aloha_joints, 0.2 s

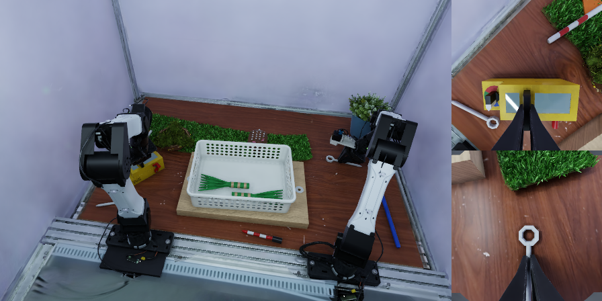R joints -17 138 109 -66 -31 -98, 445 -352 14, 7 51 -86, 99 -17 -2, 8. L joints 11 80 48 -43 -12 -37, 260 390 75, 22 25 -94, 76 -65 0, 10. Camera -440 -13 882, 70 9 -71, 15 -99 1
[0.186, 1.389, 0.837, -0.758, -0.218, -0.648, 0.11, -0.298, 2.416, 1.906, -1.150, -0.535, -1.707, 0.08]

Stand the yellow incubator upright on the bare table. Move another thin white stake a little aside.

[0.184, 1.392, 0.844, -0.758, -0.227, -0.656, 0.00, -0.298, 2.422, 1.907, -1.144, -0.537, -1.708, 0.00]
